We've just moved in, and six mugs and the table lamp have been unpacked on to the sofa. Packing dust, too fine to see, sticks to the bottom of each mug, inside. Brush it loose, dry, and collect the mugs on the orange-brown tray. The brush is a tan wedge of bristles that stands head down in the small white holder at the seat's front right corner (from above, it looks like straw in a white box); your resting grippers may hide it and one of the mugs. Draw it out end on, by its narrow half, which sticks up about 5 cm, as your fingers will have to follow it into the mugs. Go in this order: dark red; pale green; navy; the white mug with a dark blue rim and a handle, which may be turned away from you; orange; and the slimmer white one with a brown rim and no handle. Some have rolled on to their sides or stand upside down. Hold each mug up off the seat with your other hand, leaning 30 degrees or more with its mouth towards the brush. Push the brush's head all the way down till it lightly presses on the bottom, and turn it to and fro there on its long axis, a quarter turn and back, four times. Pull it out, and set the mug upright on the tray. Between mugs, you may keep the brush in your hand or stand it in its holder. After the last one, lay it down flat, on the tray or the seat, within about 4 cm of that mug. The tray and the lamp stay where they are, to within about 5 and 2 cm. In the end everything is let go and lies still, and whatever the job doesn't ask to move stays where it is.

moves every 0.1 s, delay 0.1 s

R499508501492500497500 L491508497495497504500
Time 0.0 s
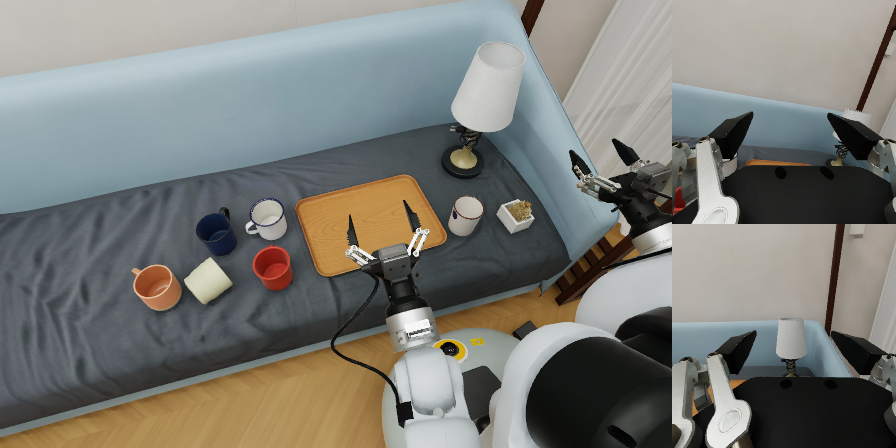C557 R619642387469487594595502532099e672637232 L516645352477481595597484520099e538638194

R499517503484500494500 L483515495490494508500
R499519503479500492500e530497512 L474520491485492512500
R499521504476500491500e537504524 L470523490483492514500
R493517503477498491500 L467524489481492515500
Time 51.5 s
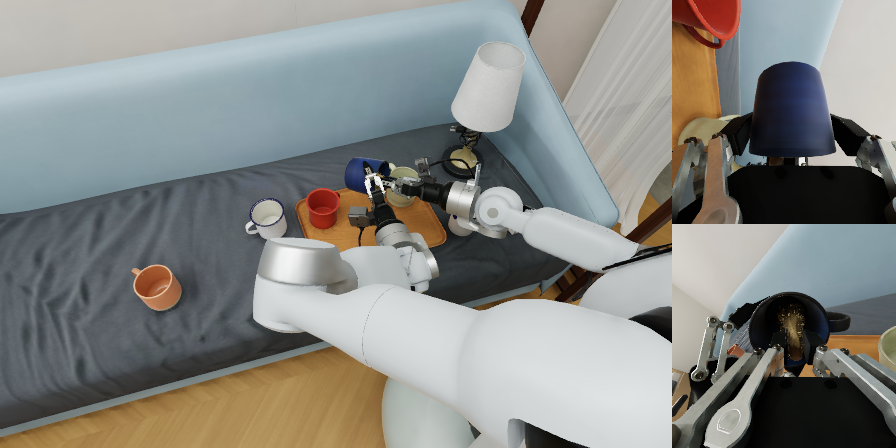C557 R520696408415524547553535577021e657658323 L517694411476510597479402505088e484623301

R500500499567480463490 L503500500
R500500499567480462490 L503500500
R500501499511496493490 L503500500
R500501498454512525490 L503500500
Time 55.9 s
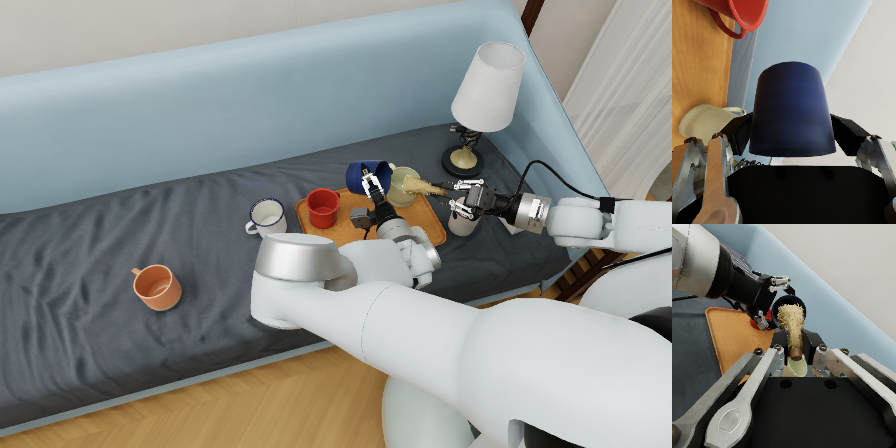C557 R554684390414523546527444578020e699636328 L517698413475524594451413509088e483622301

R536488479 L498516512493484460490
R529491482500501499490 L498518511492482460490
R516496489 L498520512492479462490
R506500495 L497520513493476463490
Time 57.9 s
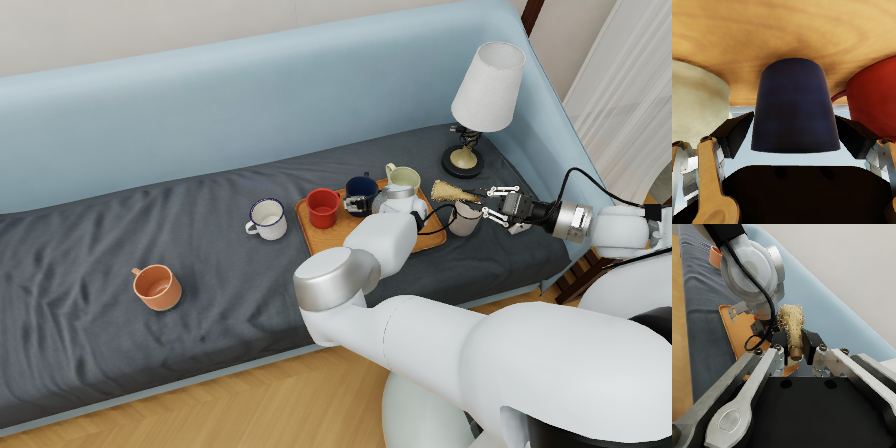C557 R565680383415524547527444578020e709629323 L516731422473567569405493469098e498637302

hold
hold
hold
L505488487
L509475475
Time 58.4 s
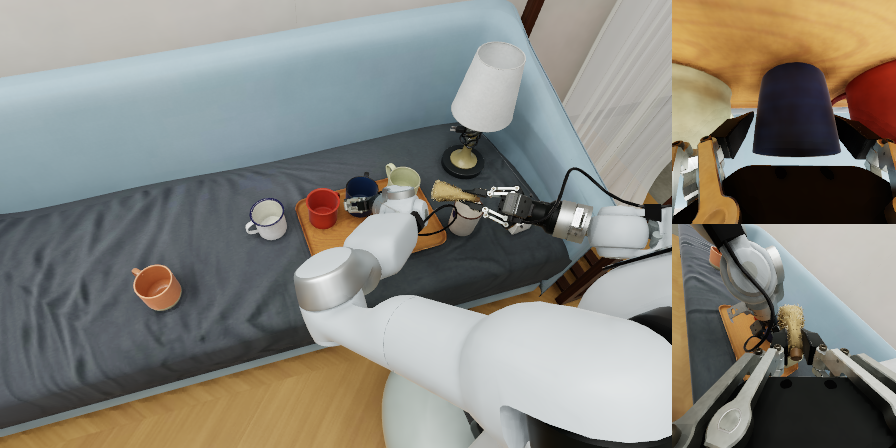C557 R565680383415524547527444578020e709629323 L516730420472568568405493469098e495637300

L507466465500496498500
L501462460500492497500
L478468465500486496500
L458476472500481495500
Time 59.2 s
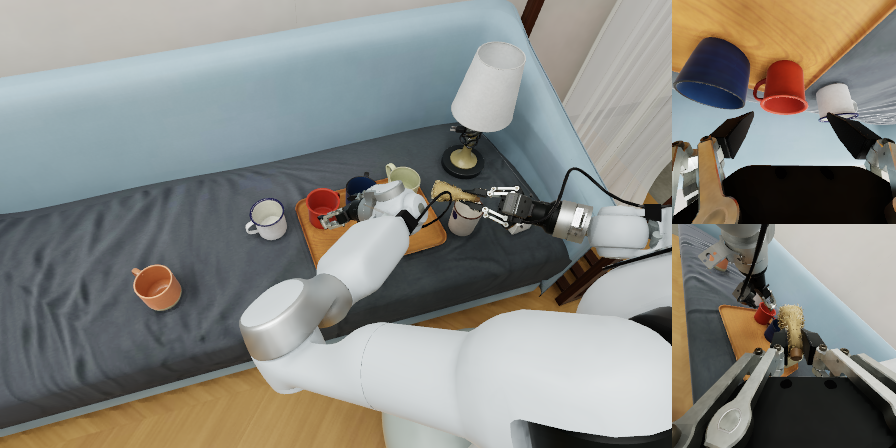C557 R565680383415524547527444578020e709629323 L490712396451571551428499431098e483633285

L441489483503478499500e497502487
L444493483503479499500
L458504493502486500500
L469512503501492501500
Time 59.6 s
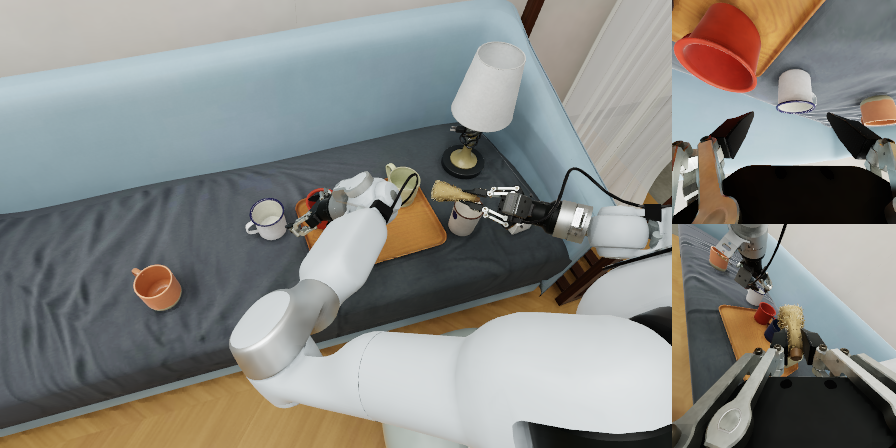C557 R565680383415524547527444578020e709629323 L469709391440570538449503414098e482633282

L486511504500497500500
L494503502
L498498502
L499498502
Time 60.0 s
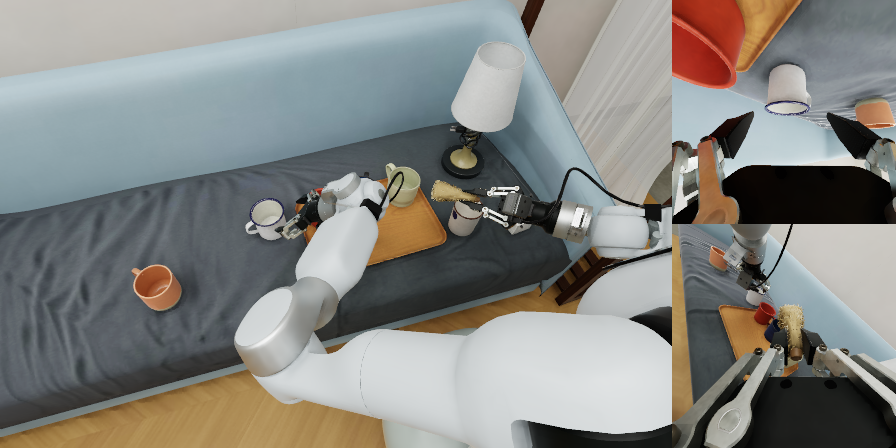C557 R565680383415524547527444578020e709629323 L466712392439570537451503413098e483634283

L499498502
hold
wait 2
L492508504
L485516509
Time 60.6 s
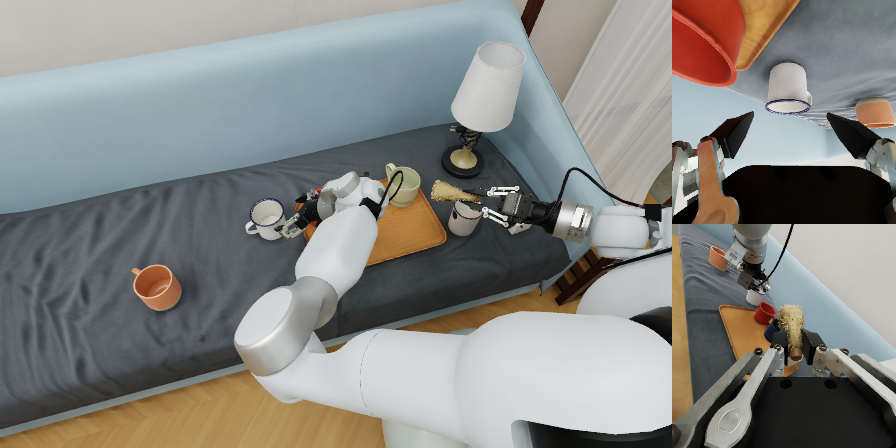C557 R565680383415524547527444578020e709629323 L466713393439570538450503413098e483634284

L477524511
L474527513
L473528511
L474526510
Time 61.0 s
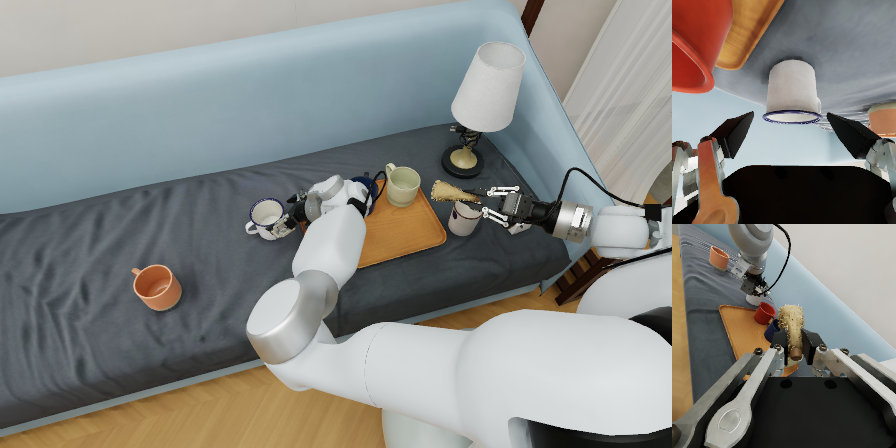C557 R565680383415524547527444578020e709629323 L457722399439570538450504413098e487635288

L480521507
L485516505
L492508502499499501460
L497503500499500501460
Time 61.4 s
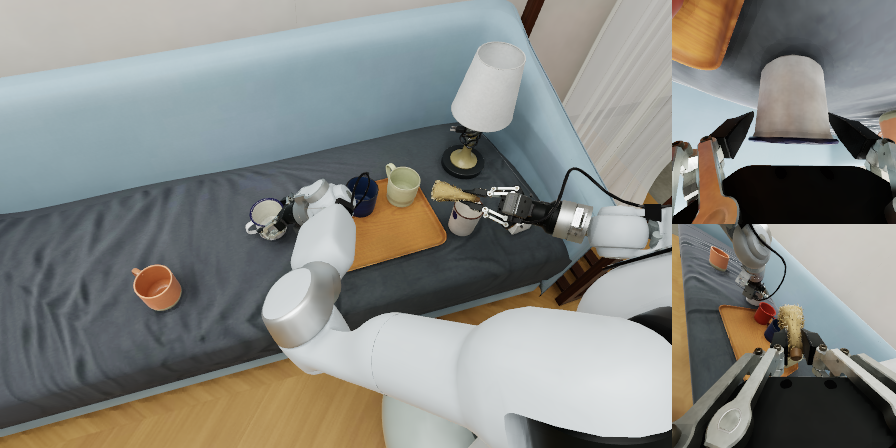C557 R565680383415524547527444578020e709629323 L451729401439570537451503413089e490637293

L500500500500500501460
L500500500500500500460
L500500500500500500460
L500500500500500500460
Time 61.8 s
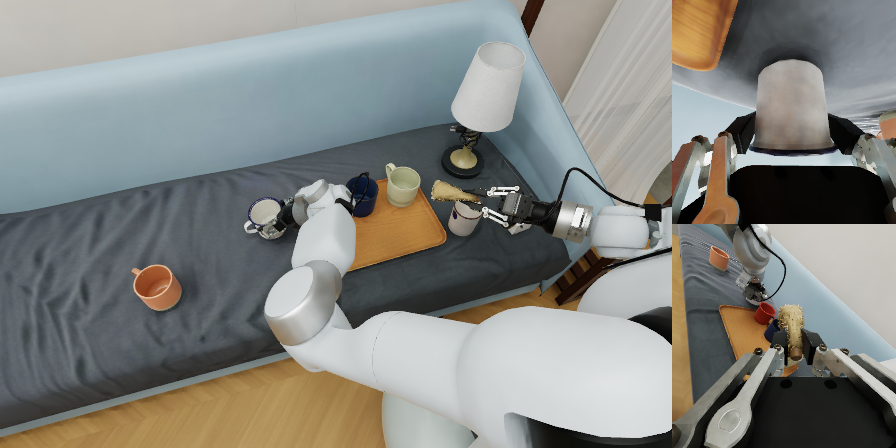C557 R565680383415524547527444578020e709629323 L451729401439570537451503413083e490636293

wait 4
L500480500500501501490
L500461500500502501490
L508443505499510504490
L518436508498518507490
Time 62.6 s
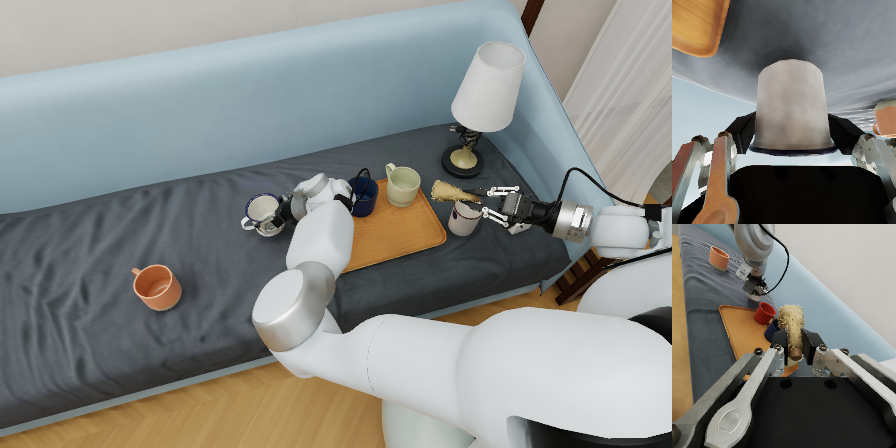C557 R565680383415524547527444578020e709629323 L451717400438569538447500415083e485632289

L537446509497526512490
L550459508496530516490
L560478507495533519490
L559486507495534522490
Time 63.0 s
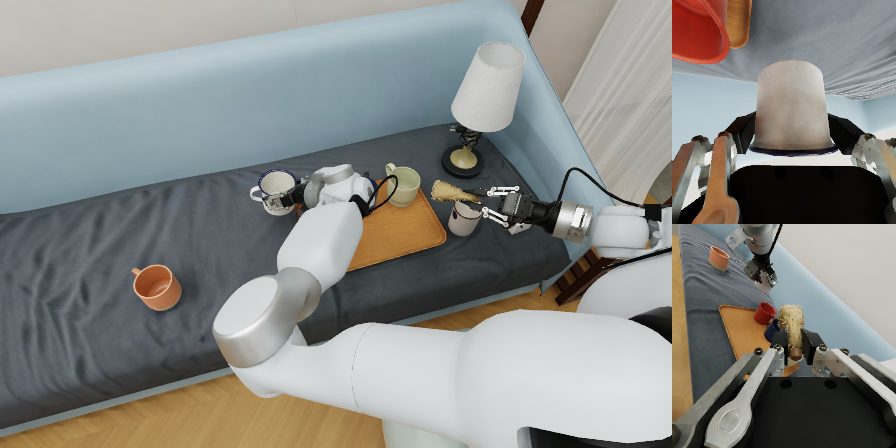C557 R565680383415524547527444578020e709629323 L466699404443558558421480442083e477625283

L556495505495533525490
L555497504496532527490
R490503505 L555500504497530529490e502501504
R481506511 L554500504499528530490e505503508
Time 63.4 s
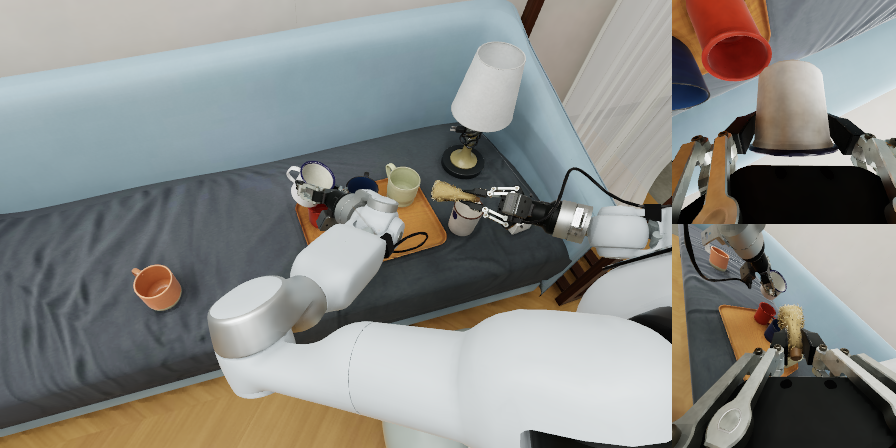C557 R565681384415524547527444578020e707630324 L487696407455540580419444482083e475623284

R470506516 L555501503500526531490
R465507519 L554501502501524533490
R465507519 L548496505503521533490
R468507518 L544496505504518531490
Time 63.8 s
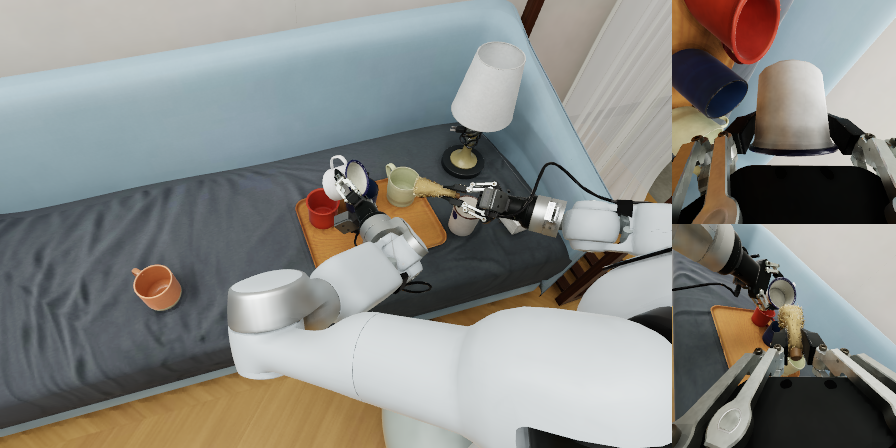C557 R553684391415524547527444578020e699637327 L509695409471521593450413504083e479624290

R474506515 L534495504504513526490
R478505511 L527496503503510521490
R488502506 L514497502502505511490e506493518
R495500502 L504499501501501503490e503493513
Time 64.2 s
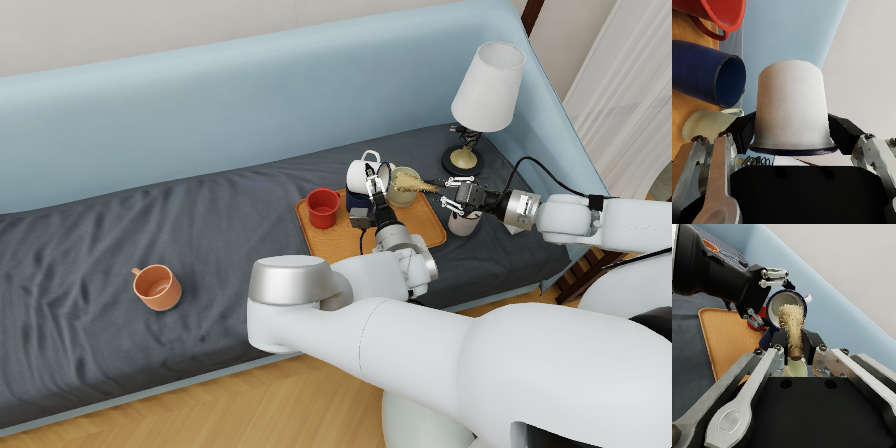C557 R545686395415524547527444578020e691642330 L519694410480510597477403506083e482625296

L500498501
R498499499
R498499499
R498499499
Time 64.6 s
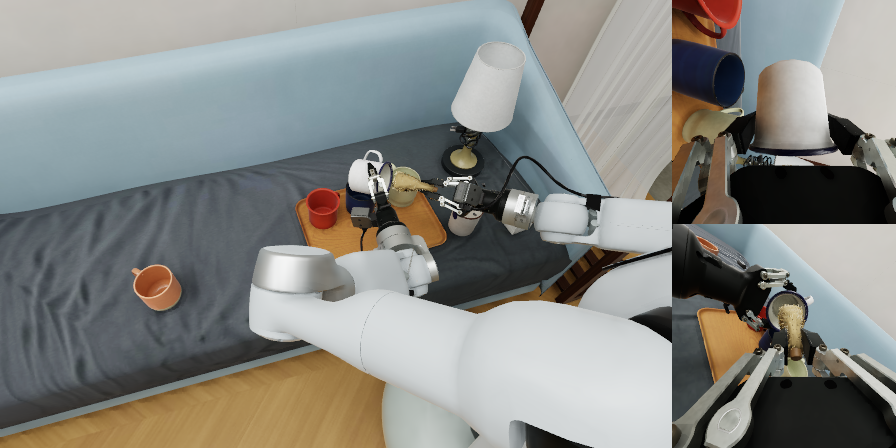C557 R545686395415524547527444578020e690642330 L520694410481510598478403506083e483623299

hold
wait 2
R495502503499497501490
R490504505499494501490
R484506512500496501490
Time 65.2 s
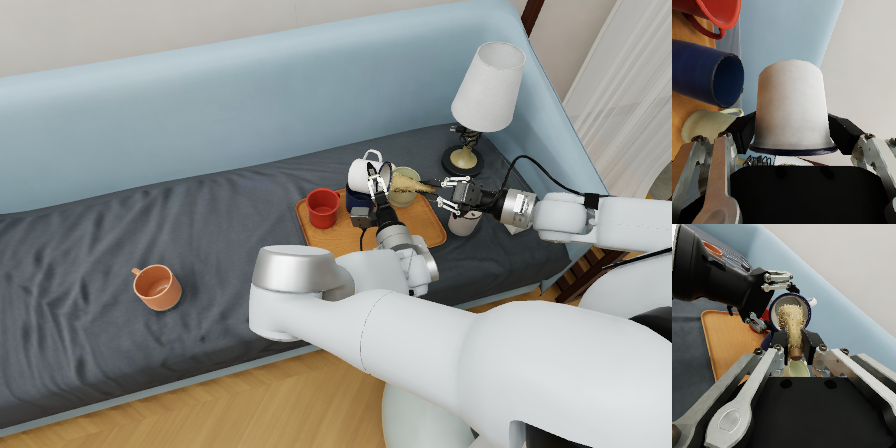C557 R543687395413524544525444579020e689643331 L519693410480510598478403505083e483623299

R478507515
R474507513
R474507512
R474507513
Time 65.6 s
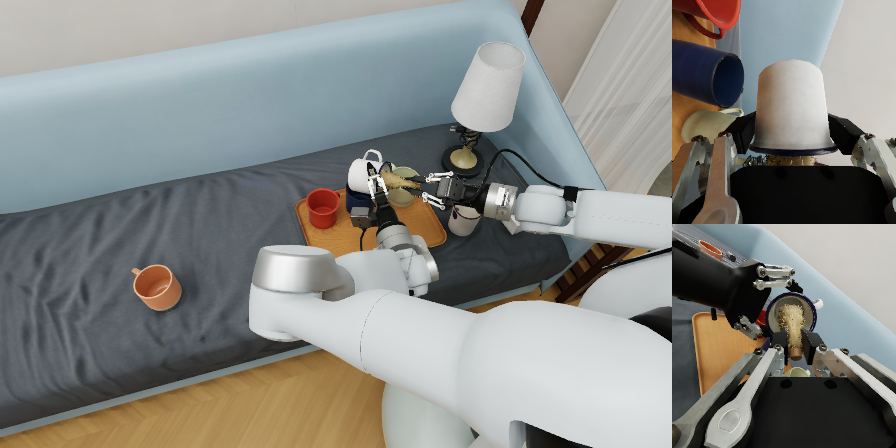C557 R534690400412523542524445580020e679645335 L519693410480510598478403505083e483623299

R474507513
R475506513
R477506512
R481505510
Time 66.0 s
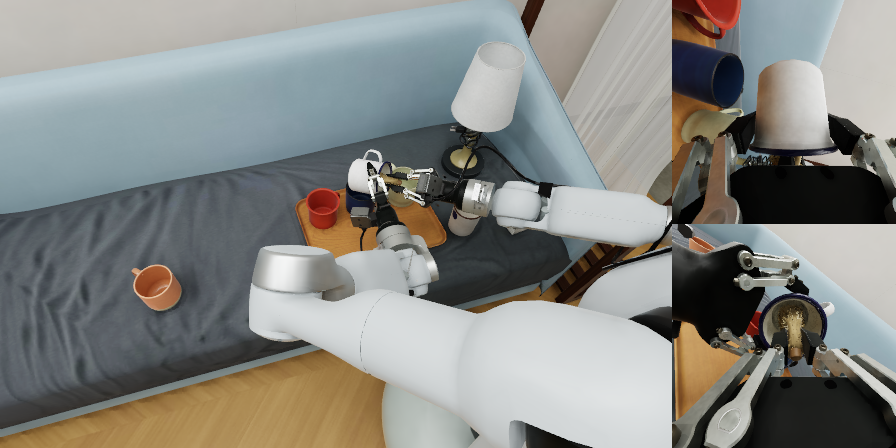C557 R524692405412523542524445580020e669648338 L519693410480510598478403505083e483623299

R486505508
R493503505
R498501502
L503500501
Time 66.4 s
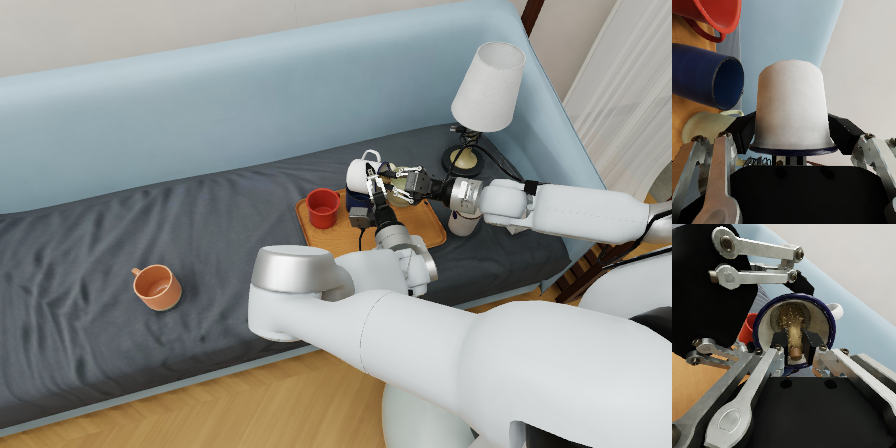C557 R520693406412523542523445580020e664649338 L518694410480510597478403505083e482623299

L503500501
L503500500
L503500500
L503500500
L503500500
R500500501470508514490 L502500500
R501500501441516528490 L502500500
R501500500431519533490 L503500500
R500501499431519534490 L503500500
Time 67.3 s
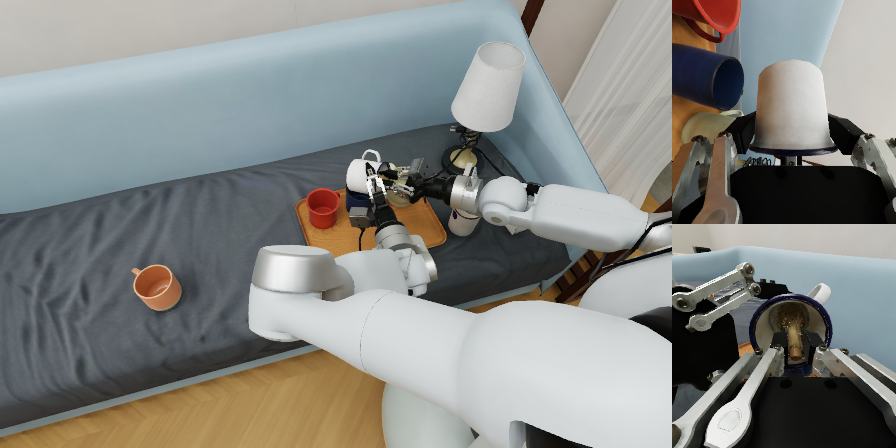C557 R521694407412525541546515588020e660654330 L518694410480510597478403505083e483623299

R500500499431519534490 L503500500
R500500499430520534490 L503500500
R500500500489504506490 L502500500
R500499500548488478490 L502500500
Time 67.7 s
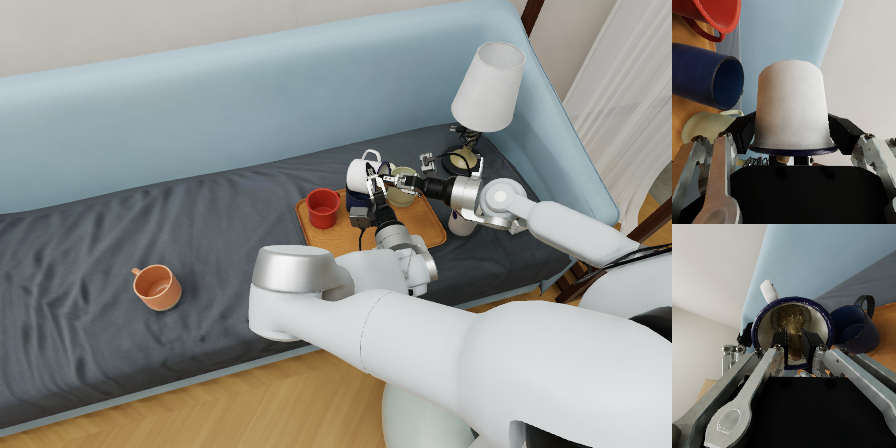C557 R520694406412524541543579543020e655660320 L518694410480510597478402505083e483623299

R500499499569481467490 L503500500
R500498500569480467490 L503500500
R499498499569480467490 L502500500
R500498500569481467490 L502500499
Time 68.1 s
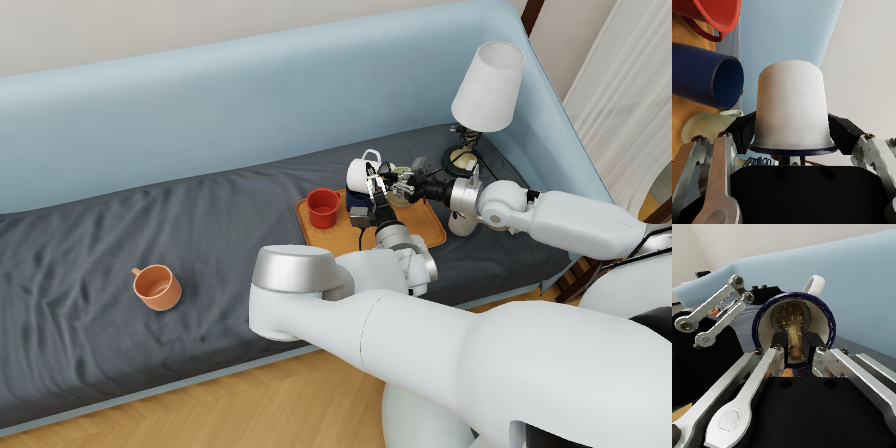C557 R521694407412524542538480590020e662654330 L519694410480510597478402505083e483623299

R500498500511497495490 L502500499
R500498500453512523490 L502500500
R499499500432519533490
R499500498430519534490
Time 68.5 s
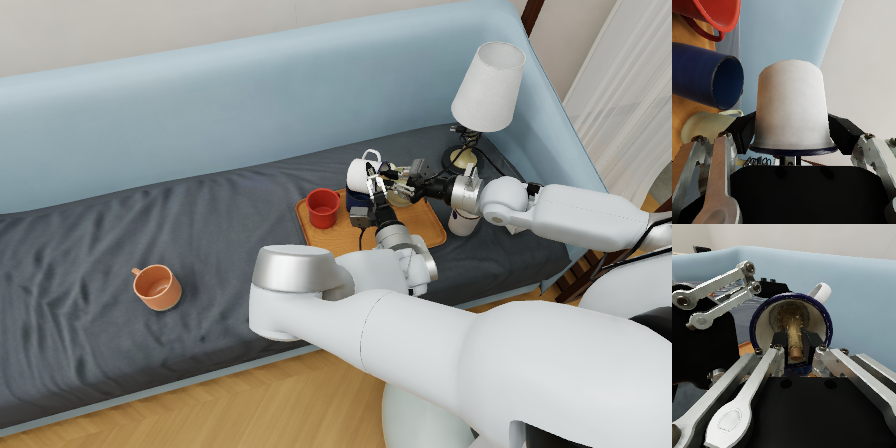C557 R521694407412525542546515588020e661654330 L519694410480510597478403505083e483623299

R499499498430519534490
R500499499431520534490 L502500499
R500499500489504506490 L502500499
R500499500547488479490 L502500500
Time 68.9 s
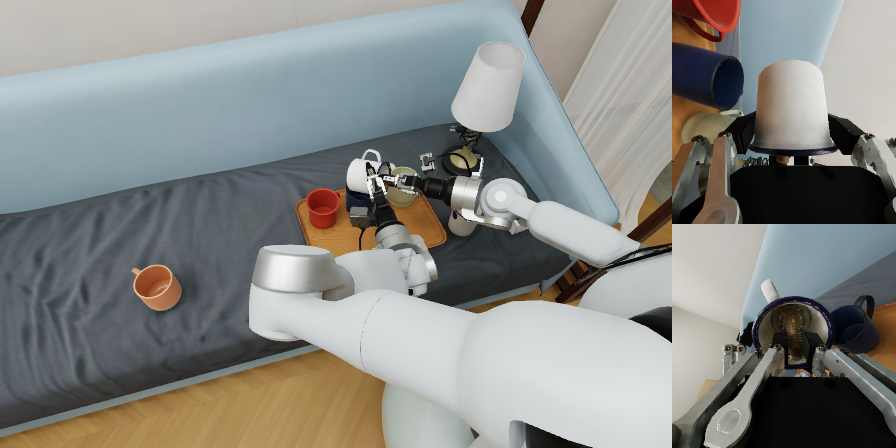C557 R520694406412525541542581541020e654660318 L518694410480510597478402505083e483623299

R500499500569481467490 L502500500
R500499499570480466490 L502500500
R500499499569480466490 L502500499
R500498499569481467490 L502500499
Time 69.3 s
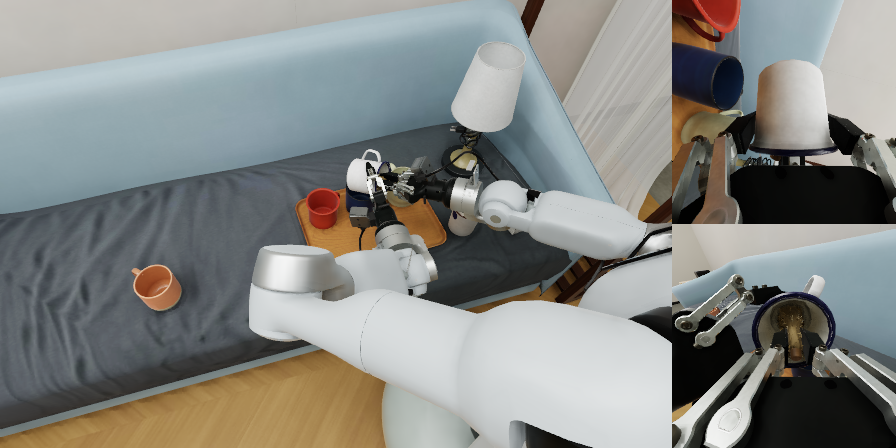C557 R521694406413524542542494591020e662655330 L519694410480510597478402505083e483623299

R499498500511496496490
R499498499452512524490
R500499500431519533490e482528455
R499500498431519533490e477528451
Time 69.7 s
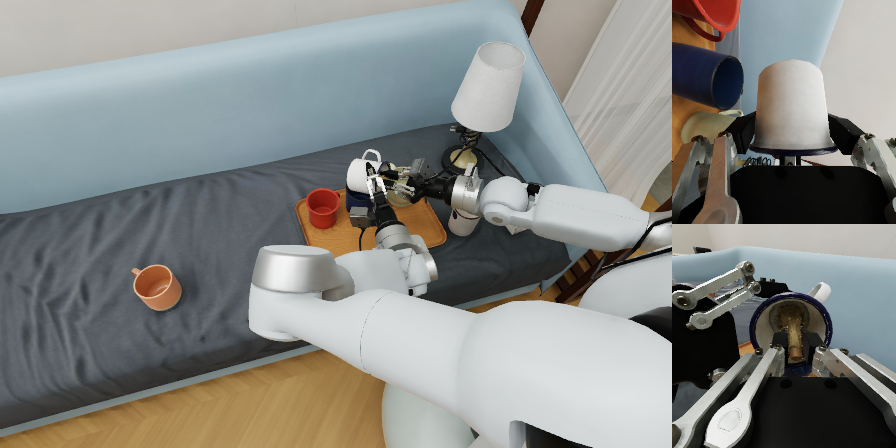C557 R521694407412525541545515588020e661654330 L519693410480510597478402505083e483623299

R500499499431520534490 L502500500
R500499500431520534490 L502500500
R500499500489504506490 L502500500
R500499500547488479490e523487530 L502500500
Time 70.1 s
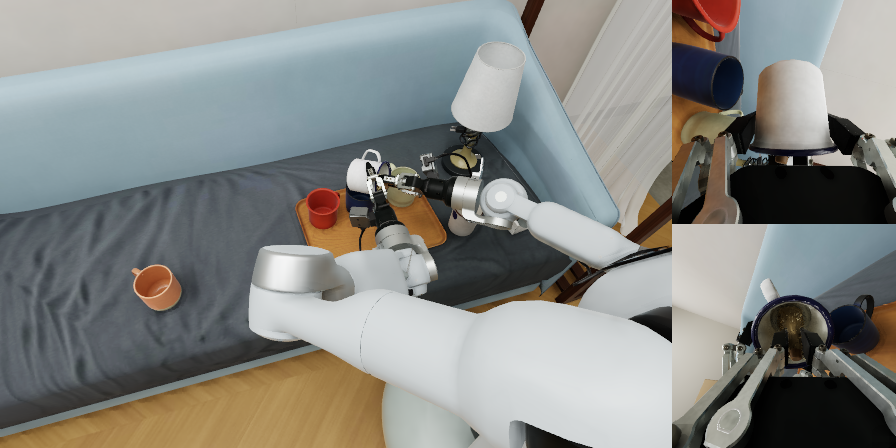C557 R521694406412525541542581541020e654661317 L519693410480510597478402505083e483623299

R500499499569481468490e533477549 L502500500
R500498499570480466490 L502500500
R499499498569481466490 L502500499
R499498499569481467490 L502500499
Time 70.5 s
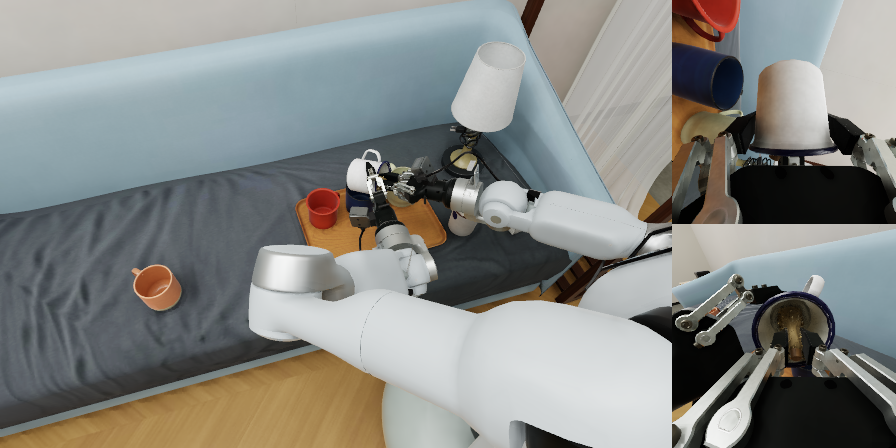C557 R521694407413524543539480590020e662654330 L519693410480510597478402505083e483623299

R499498499511496495490
R500498501452511523490
R500499501432519533490e482529454
R500500499431520534490e476529450 L502500500
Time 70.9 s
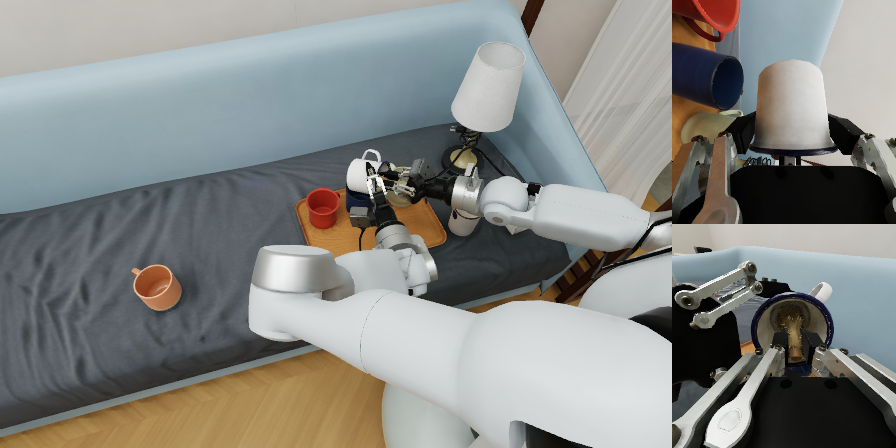C557 R521693407412525541545514588019e661654330 L518693410480510597478402505083e483623299

R500500498430520534490 L502500500
R500500500430519534490 L502500500
R500499501489504506490 L502500500
R501499501548489479490 L502500500
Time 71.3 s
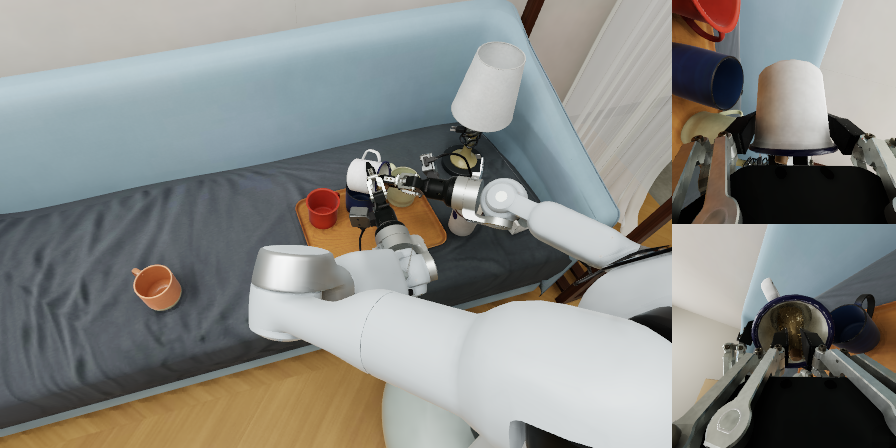C557 R521694406412525541543579543019e655660319 L518693410480510597479402505083e483623299

R500498499569481467490 L503501499
R499498498569480466490e527474548 L503501499
R499498498569480466490 L502500500
R499498498569480467490 L502500500
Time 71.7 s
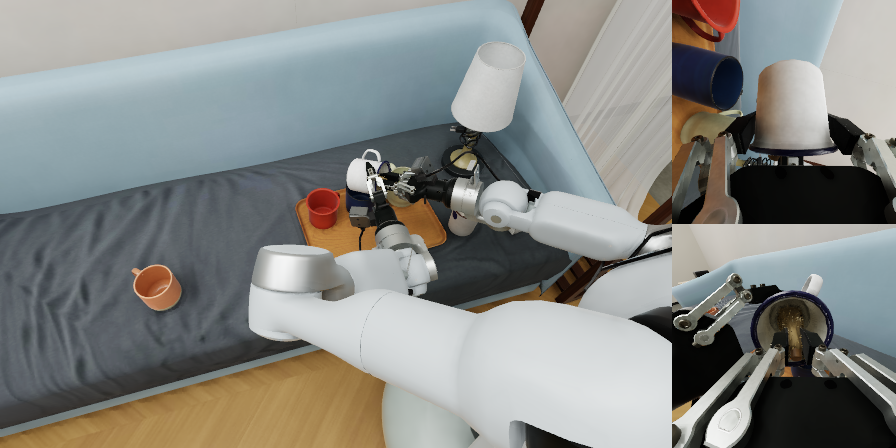C557 R521694407413524543543494590019e662654330 L518693410480510597479402505083e483623299

R499498498540488481490 L502501499
R499498499511496495490 L502501499
hold
hold
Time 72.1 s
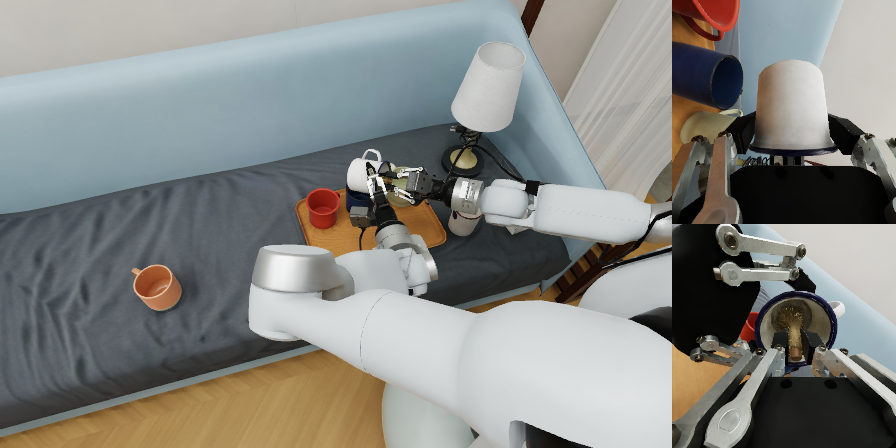C557 R521694406412524542523445580019e666648339 L519693410480510598478402505083e483623299

hold
R514495493
R529491486
R545489479 L498501500e502492510
R551489476 L494501500e501490513
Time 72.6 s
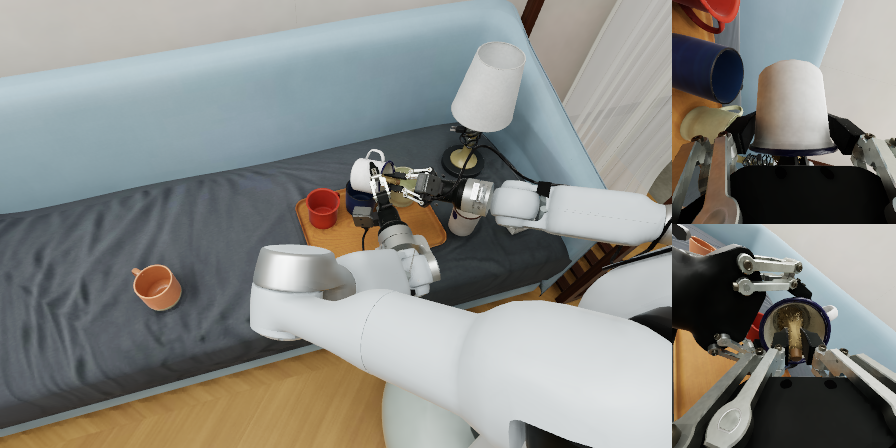C557 R530690402412523542523444580019e675646337 L520694409480510598477403506083e483623300

R550488476 L497498502
R547489477 L496499501
R528493486 L491505492496502490490
R511497494 L485510483493504479490e476474486
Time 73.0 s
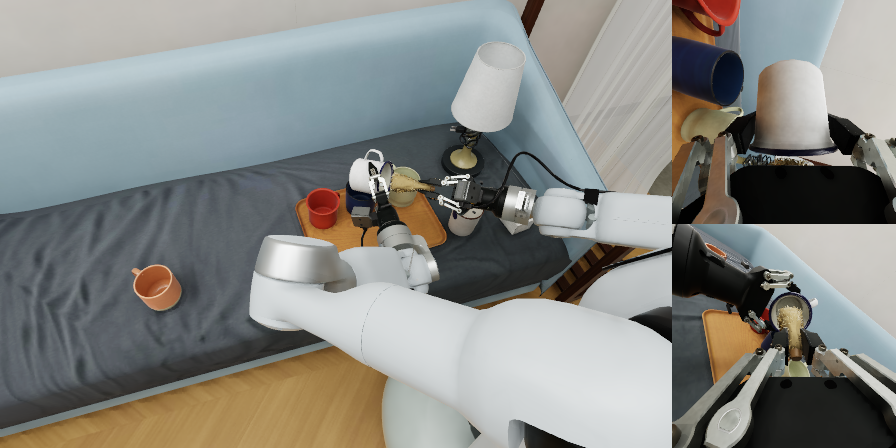C557 R547687394412524542523444580019e690641332 L520694409483513598472404508083e480619299

R501498499 L476513474489504471490e467465474
Re500503495 L476515471486505467490
L473515468483502465490
L471515468482500465490
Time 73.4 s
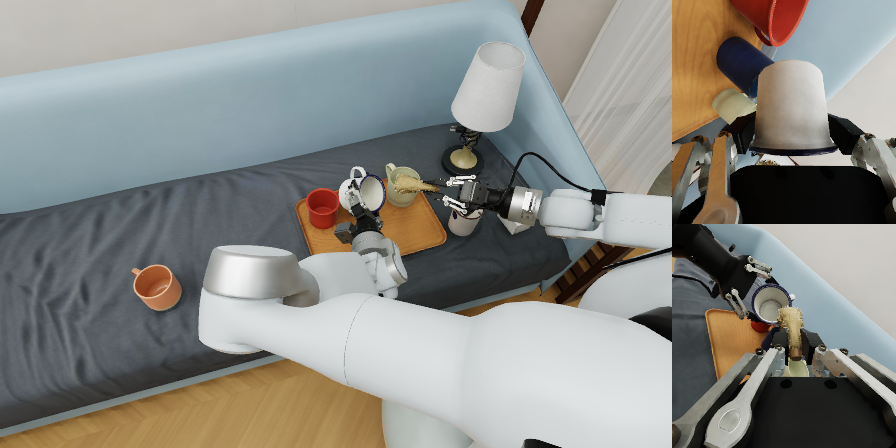C557 R547686394412523542523444580019e692640331 L511702398501536593434430528083e470608287

L473515470480497465490
L471516471479495467490
L473521476480494471490
L473528479480493474490
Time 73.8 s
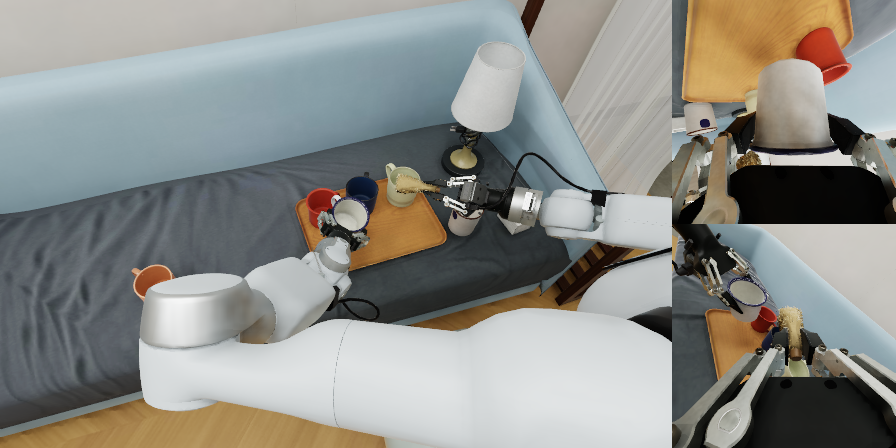C557 R547686394412523542523445580019e692641330 L503710385521558579410480539083e464601275

L482535490488495485490e504514502
L488541499496497495490e509525511
L499539500
L499531500
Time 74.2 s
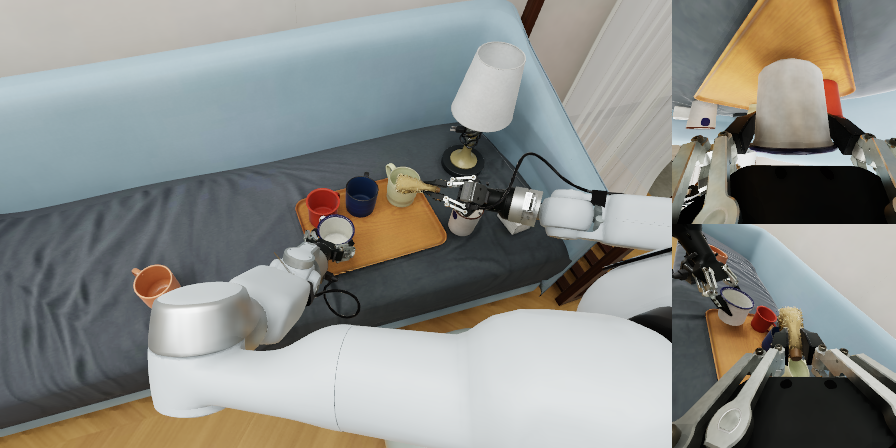C557 R547686394412523542523445580019e692641330 L499722382528562573408496538083e465604275

L496518502
L497512501
L499505501500498500515
L499501502500498500515
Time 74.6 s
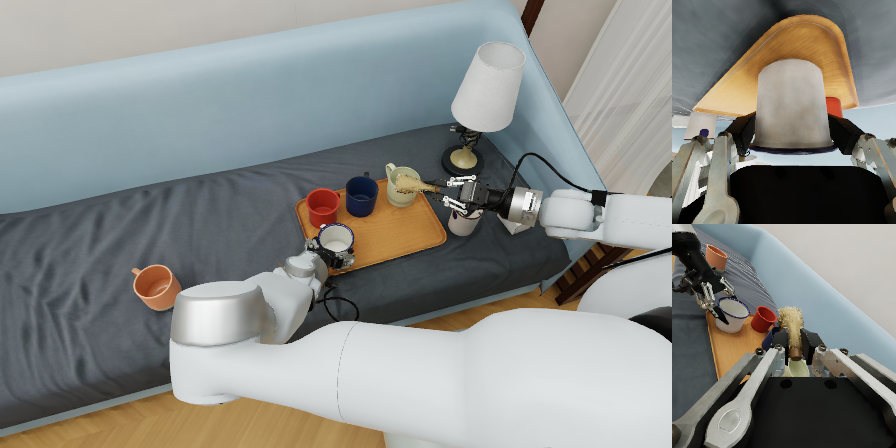C557 R547686394412523542523445580019e692641330 L499729382527563573407496537083e467609278

L499501501500499500513
L500501500500499499506
hold
hold
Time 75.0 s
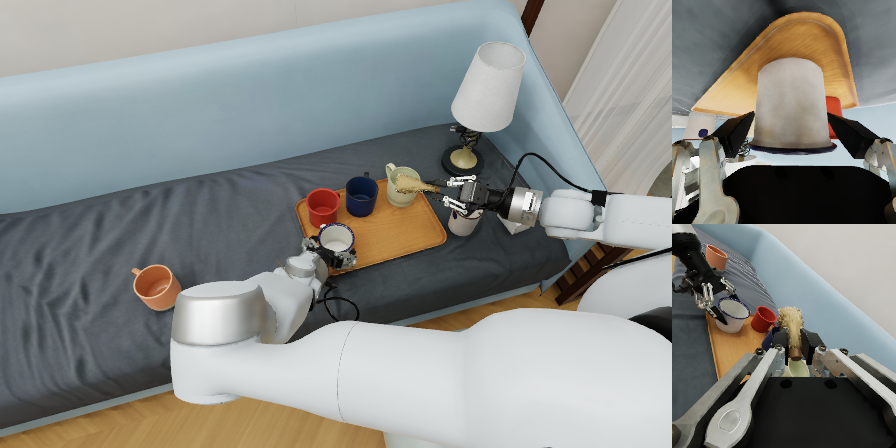C557 R547686394412523542523445580019e692641330 L499729382527562573407497537097e467609278

hold
hold
hold
hold
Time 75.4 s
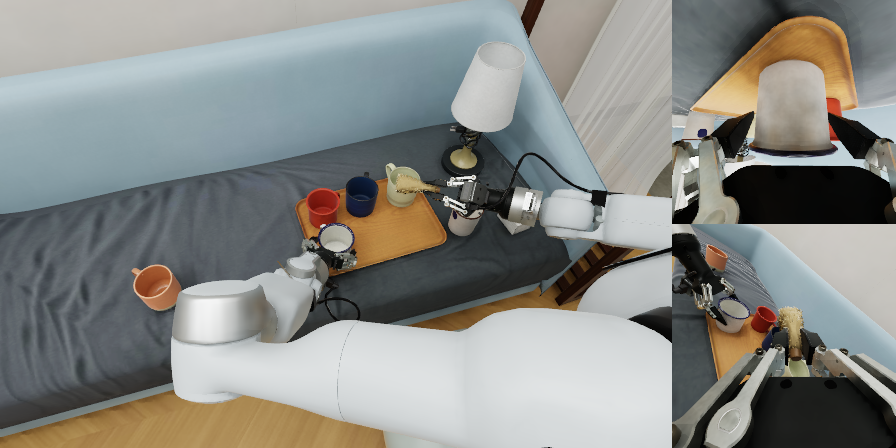C557 R547686394412523542523445580019e692641330 L499730382527562573407497537097e467608277

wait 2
L494488487
L489476473499499500500
L476470462498495500500
L472469459497492500500
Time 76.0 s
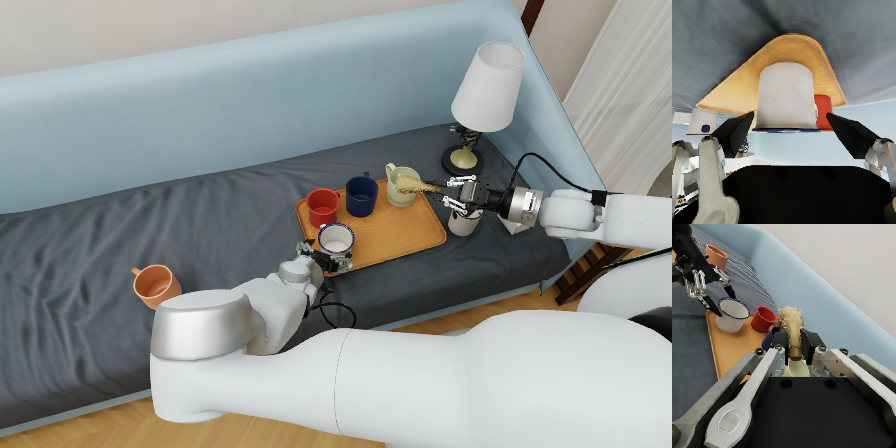C557 R547686394412523542523445580019e692641330 L493722374524563574406497533097e464602269

L458478463496488500500
L448486469496485499500
L440492474497483500500
L438494476497482500500
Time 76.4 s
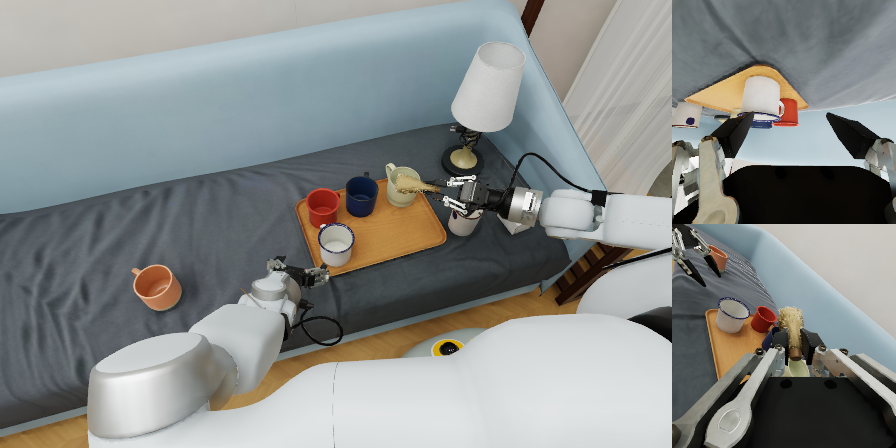C557 R547686394412523542523445580019e692641330 L473716360509567573401499514097e461594254

L438495477497482500500e501493473
L436495477498482501500e502495476
L435496476498482501500
L436498475498482500500
